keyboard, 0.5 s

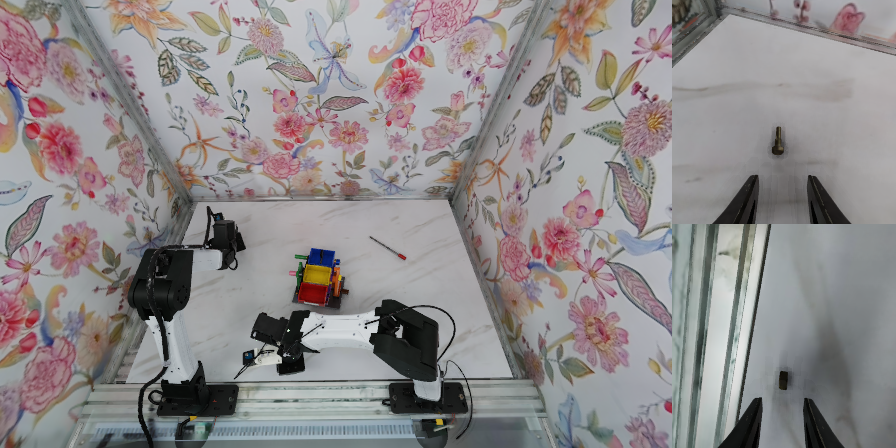R -140 853 205, -25 97 -6, -21 0 98, 31. L -397 856 629, -28 61 74, 93 -2 37, 37. Camera 901, 0 77 64, 100 0 0

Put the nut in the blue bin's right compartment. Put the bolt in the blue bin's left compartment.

R> f1
